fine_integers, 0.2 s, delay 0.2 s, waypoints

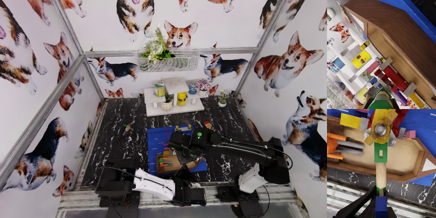R 135 -31 186, 21 6 -97, 32 -95 1, 10. L 111 -33 103, 84 -24 -48, -23 66 -72, 17. Camera -145 74 863, 66 -1 -75, -3 -100 -2
13461,-3062,18599,-30526,-5082,-3467,1004,11086,-3312,10287,-7305,20405,-7467,1657

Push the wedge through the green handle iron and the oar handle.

16096,-2016,19508,-30476,-4912,-3534,0,11086,-3312,10287,-7343,20437,-7331,0
